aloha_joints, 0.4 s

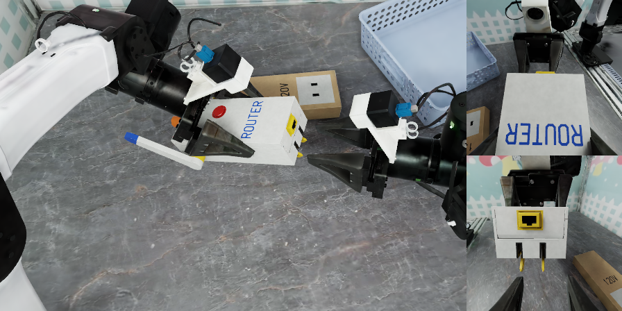R joints 20 88 32 44 -56 -10, 296 -51 185, 25 96 -13, 97 -25 1, 45. L joints -19 108 89 -63 65 82, 309 45 214, -22 -88 -42, -97 24 0, 72. Camera -1 5 713, 47 11 -88, 6 -99 -9
[-0.324, 1.889, 1.548, -1.100, 1.133, 1.433, 0.78, 0.352, 1.544, 0.559, 0.771, -0.969, -0.180, 0.49]

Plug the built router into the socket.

[-0.324, 1.889, 1.548, -1.100, 1.133, 1.433, 0.34, 0.366, 1.514, 0.553, 0.727, -0.964, -0.181, 0.50]
